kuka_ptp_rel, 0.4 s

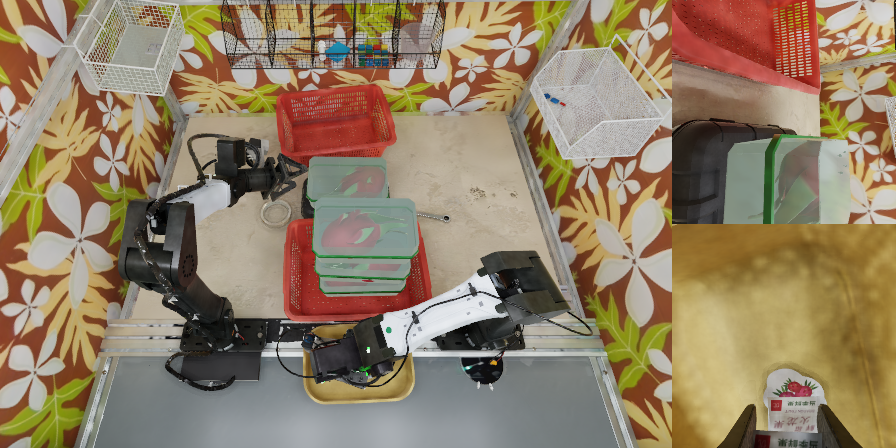R joints 105 97 60 -44 6 31, -64 9 45, 6 17 -98, 96 -29 0, 38. L joints -6 92 50 0 50 -44, 373 136 147, 40 -81 -43, 0 -47 88, 73. Camera -185 27 887, 49 1 -87, 0 -100 -1

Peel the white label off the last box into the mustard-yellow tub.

R: PTP_REL {A1 0.11, A2 0.48, A3 -0.74, A4 1.17, A5 0.31, A6 0.35}
R: GRIP(52.1)
L: GRIP(72.3)
